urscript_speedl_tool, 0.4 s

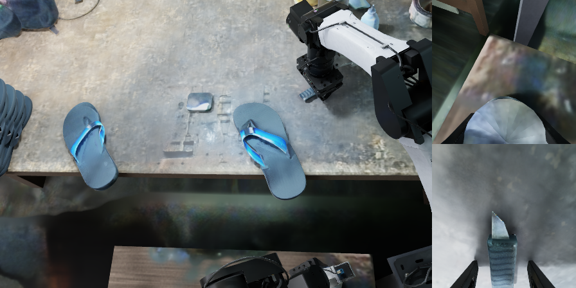R 88 848 513, 0 100 0, 42 0 -91, 56. L 73 1006 69, 60 77 21, 33 0 -94, 64. Camera 1031, -18 90 41, 98 20 0

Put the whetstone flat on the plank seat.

speedl(in_tool([0.000, 0.000, 0.000, 0.00, 0.00, 0.00]), a=5) # right
rq_move(105) # right
speedl(in_tool([0.000, 0.000, -0.001, 0.00, 0.00, 0.00]), a=5) # left
rq_move(18) # left
